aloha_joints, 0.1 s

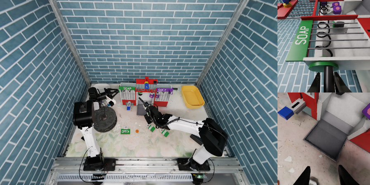R joints 48 95 55 -9 20 8, 322 -22 103, 66 26 -70, 49 -86 15, 49. L joints 11 123 67 55 76 91, 488 231 176, 43 -91 0, 0 0 -100, 25. Camera -126 60 893, 64 -1 -77, 0 -100 1
[0.196, 2.144, 1.168, 0.957, 1.320, 1.589, 0.27, 0.846, 1.652, 0.965, -0.153, 0.340, 0.139, 0.52]

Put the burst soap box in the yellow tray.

[0.196, 2.144, 1.168, 0.957, 1.320, 1.589, 0.27, 0.869, 1.680, 0.872, 0.269, 0.482, 0.152, 0.53]
